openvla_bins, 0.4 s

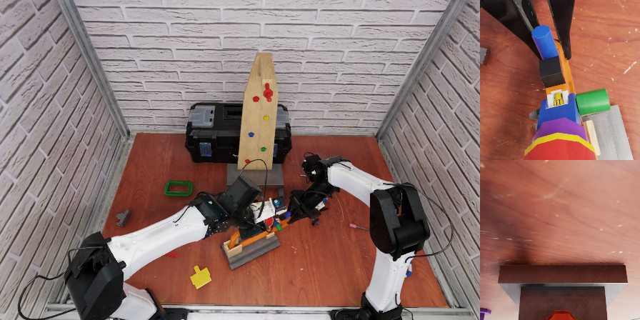R 166 196 890, -55 71 45, 45 70 -56, 16. L 66 178 788, 56 26 78, 25 85 -46, 43. Camera 887, 1 -63 -78

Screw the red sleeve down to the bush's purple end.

128 128 128 128 128 128 0 128 128 128 42 89 12 105
